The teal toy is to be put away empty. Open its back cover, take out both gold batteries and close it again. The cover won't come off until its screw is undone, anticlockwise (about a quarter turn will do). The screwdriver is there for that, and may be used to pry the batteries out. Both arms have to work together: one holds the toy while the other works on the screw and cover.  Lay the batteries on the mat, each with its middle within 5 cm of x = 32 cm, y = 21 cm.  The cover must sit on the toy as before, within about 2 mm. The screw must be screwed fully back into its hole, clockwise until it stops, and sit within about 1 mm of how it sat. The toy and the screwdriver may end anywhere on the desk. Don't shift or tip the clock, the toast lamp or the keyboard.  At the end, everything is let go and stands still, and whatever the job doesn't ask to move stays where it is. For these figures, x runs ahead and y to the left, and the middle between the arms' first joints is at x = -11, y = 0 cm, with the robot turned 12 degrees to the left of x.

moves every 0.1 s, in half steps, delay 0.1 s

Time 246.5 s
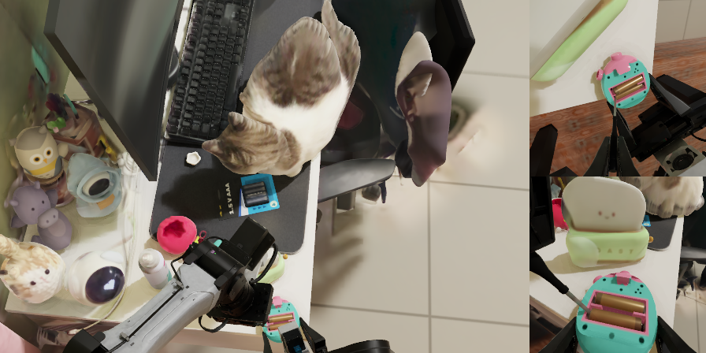C564 R513804321466530589593497536069 L502786320532594492593467481008

L487516495517510453492
L488518494518510451492
L488520496520510452492
L490522497522508453492
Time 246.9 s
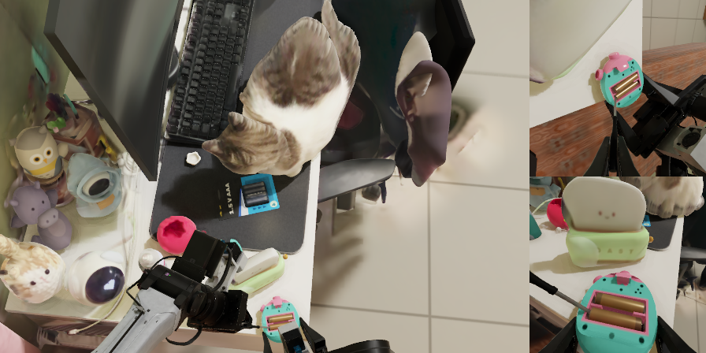C564 R513804321466530589593497536069 L498788319556583498581445482008

L498516499520510470492
L505508503517512484492
L506496505514514498492
L501490503511512505492
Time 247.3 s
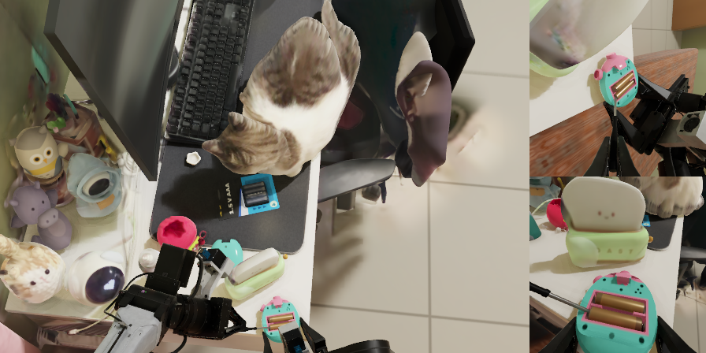C564 R513804321466530589593498536069 L496789319568573502572434480008

L496476503509512513492
L494460504507510522492
L493466501506510519492
L492472507507506513492
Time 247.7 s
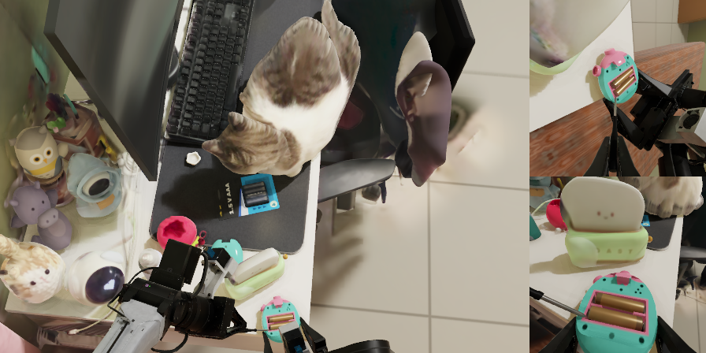C564 R513804321466530589593498536069 L496788317564577497575437479008

L499478515513504505492
L503478517515504501492
L504478518514504498492
L504476518514504498492
